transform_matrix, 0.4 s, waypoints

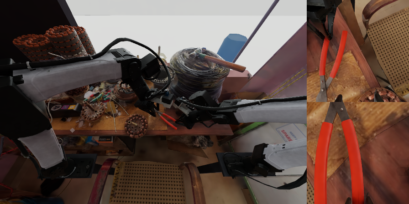R 206 -110 40, 20 56 -80, 74 -62 -25, 13. L 195 14 160, -29 -45 -84, -88 47 6, 30. Camera -39 27 554, 59 -1 -81, -1 -100 0
right matrix: 0.640 0.743 0.196 0.206 0.549 -0.620 0.560 -0.110 0.538 -0.251 -0.805 0.040; gripper: 0.013
left matrix: -0.373 -0.880 -0.295 0.195 -0.759 0.472 -0.449 0.014 0.534 0.056 -0.843 0.160; gripper: 0.030

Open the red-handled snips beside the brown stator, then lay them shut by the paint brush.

right matrix: 0.678 0.684 0.269 0.219 0.512 -0.703 0.494 -0.105 0.527 -0.197 -0.827 0.025; gripper: 0.000
left matrix: -0.414 -0.866 -0.281 0.185 -0.714 0.500 -0.489 0.042 0.564 -0.002 -0.825 0.201; gripper: 0.031
